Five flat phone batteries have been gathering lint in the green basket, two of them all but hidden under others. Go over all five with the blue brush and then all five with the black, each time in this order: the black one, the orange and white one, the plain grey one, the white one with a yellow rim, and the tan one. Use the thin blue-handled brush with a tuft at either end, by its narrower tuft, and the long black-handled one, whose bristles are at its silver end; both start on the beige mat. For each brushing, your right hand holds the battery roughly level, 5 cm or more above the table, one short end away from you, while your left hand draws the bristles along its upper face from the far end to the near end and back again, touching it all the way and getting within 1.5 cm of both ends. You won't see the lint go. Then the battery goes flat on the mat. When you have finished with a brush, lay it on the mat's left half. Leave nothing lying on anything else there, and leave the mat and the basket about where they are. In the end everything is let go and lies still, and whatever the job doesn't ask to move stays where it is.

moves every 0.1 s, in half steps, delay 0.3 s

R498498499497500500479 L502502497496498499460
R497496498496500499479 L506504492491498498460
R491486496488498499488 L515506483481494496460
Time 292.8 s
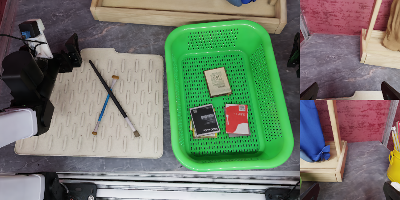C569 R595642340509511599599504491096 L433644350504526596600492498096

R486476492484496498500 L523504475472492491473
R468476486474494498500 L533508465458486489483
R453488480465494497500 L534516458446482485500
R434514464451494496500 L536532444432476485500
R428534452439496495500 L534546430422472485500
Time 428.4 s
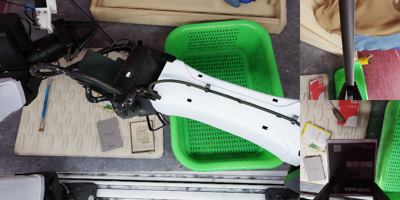C569 R492641301497596527599500514062 L461630347573523564539409488010

R492552507490524480490 L399444523512472497491
R510598497488518476490 L429448519511480498491
R511624495488516479490 L448450516511486498491
R511652495490510483490 L471452513511492498491
R502668497493508490490 L482454511511494498491
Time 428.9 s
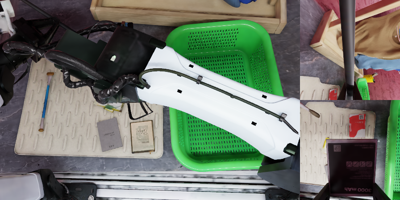C569 R485633306493595531600506503062 L438629351556524579542409499010

R497654498496504495490 L486456512511496498491
R493630500 L487456511512496497491
R489598502 L487454511512496497491
R494584498 L487454511512496497491
R501574496 L489456512511496498491
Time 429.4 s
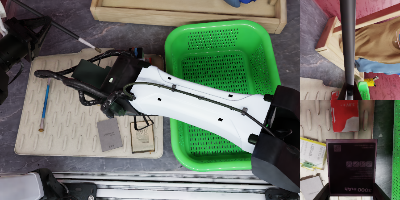C569 R488657305503596528600498498062 L434629351553525581542409500010

R508570493496502492490 L494462508511498498491
R512564491494502491490 L498476503508500499491
R514562488494502488490 L499492502
R518562486492502487490
R521558485492502487490 L501504498
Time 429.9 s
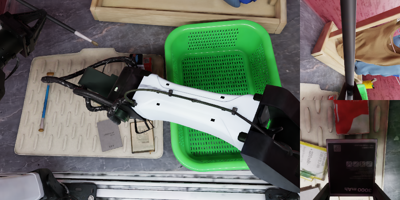C569 R485663306498595530600503497062 L433624353552520583541409496010

R521558485492500484490 L504506498
R521556485492500484490 L503506500
R521554485492500484490 L504506498
R519548487492500487490 L503506500
R515532489494500491490 L501506498
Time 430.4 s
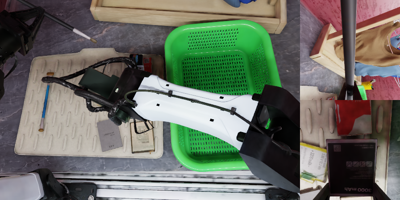C569 R485664307497595531600505497062 L432622353552519584541409495010

R509512494 L501506498
L500506500
L500506500
L500506500
L500506500
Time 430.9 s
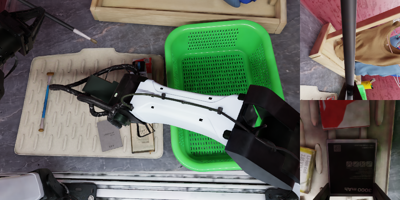C569 R487671305503596528600498497062 L432622353552519583541409495010

L500506500
L500506500
L500506500
L500506500
L500506500
L500504500
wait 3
R500498497500500500514
R498498499500500500513
R498498499499500502509
R491500498
R491500498
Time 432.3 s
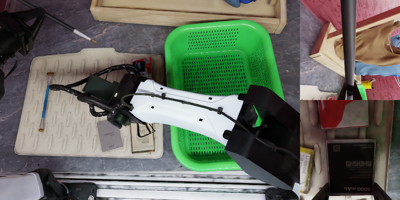C569 R488671305504596528600497496069 L432623353552519583541409495010

R491500498
R490500500
R493500500
R491486498
R493472500
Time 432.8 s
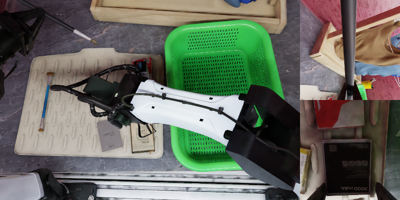C569 R489671305505596528600496496074 L432623353552519583541409495010

R492434504
R495394511
R498372533
R511376545504498495500
R528426570503496490500
R540480591500494483500
R541544597497490478500
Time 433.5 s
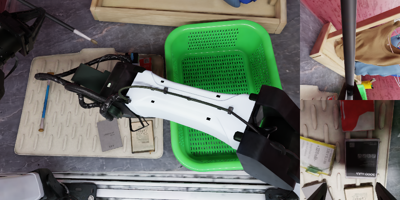C569 R483661305498596526600503497074 L432623353552519583541409495010

R535582595493486475500
R526574569495486479500
R516548549498488486500
R509516529502492491500
R505498521505494494500
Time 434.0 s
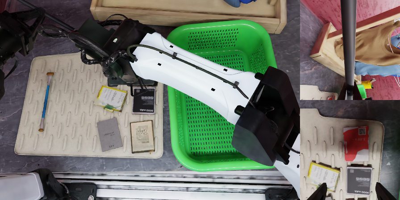C569 R484656323497596526600503500074 L432623353552519583541409495010

R507498515505496494500
R511506508503498492500
R511508508502500491500
R513508509502500491500
R514508508502500491500
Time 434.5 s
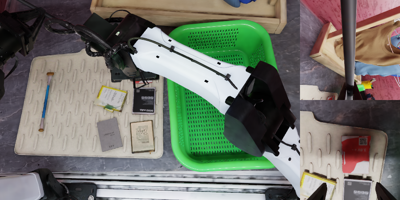C569 R484659327497597525600502504074 L432623353552519583541409495010

R515506506502500491500
R514504505503502492500
R510502507
R505500506
R502498504
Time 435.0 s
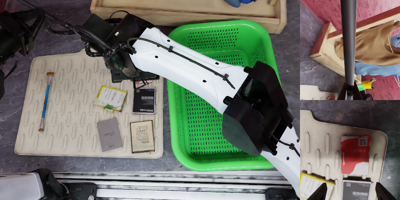C569 R485660327499597525600500505074 L432623353552519583541409495010

hold
hold
hold
hold
R499508502
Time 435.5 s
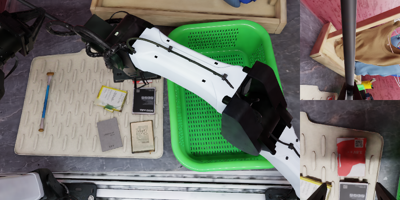C569 R486660328501597526600498505074 L432623353552519583541409495010

R498520503
R495540504499504502500
R493560502
R497566500
R497562500
R500544500
R499530502
R500522500
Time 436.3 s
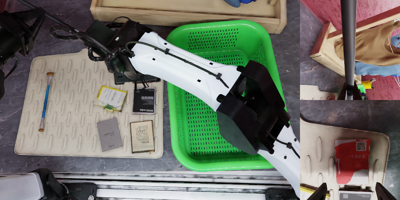C569 R486666329502597526600497504074 L432623353552519583541409495010

R500512500
R497504500
R497504500
R497504500
R497504500
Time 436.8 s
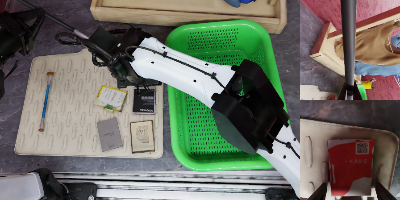C569 R486671329502597525600497503074 L432623353552519583541409495010

R497504500
R497504500
R497504500
R497504500
R497504500500500503472
R497504500500500503472
R504504498500502500485
R504504498500500500490
